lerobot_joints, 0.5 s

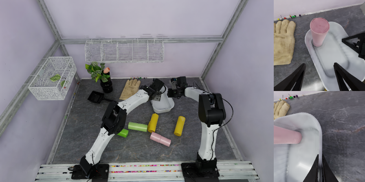R joints 5 124 86 -18 -16 4, 524 -211 49, 51 32 -80, 18 -95 -27, 4. L joints -44 136 123 -42 -16 -24, 466 -75 111, 59 -18 -79, -26 -97 2, 70. Camera -124 51 872, 64 -1 -77, -1 -100 0
{"right_j1.pos": 5.2, "right_j2.pos": 124.4, "right_j3.pos": 86.5, "right_j4.pos": -18.4, "right_j5.pos": -15.6, "right_j6.pos": 4.1, "right_grip.pos": 5, "left_j1.pos": -44.1, "left_j2.pos": 136.5, "left_j3.pos": 123.2, "left_j4.pos": -41.5, "left_j5.pos": -15.6, "left_j6.pos": -24.1, "left_grip.pos": 76}

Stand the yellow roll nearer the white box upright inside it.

{"right_j1.pos": 5.4, "right_j2.pos": 124.6, "right_j3.pos": 86.7, "right_j4.pos": -18.4, "right_j5.pos": -15.6, "right_j6.pos": 4.1, "right_grip.pos": 0, "left_j1.pos": -45.0, "left_j2.pos": 137.9, "left_j3.pos": 132.9, "left_j4.pos": -67.0, "left_j5.pos": 1.0, "left_j6.pos": -27.7, "left_grip.pos": 79}
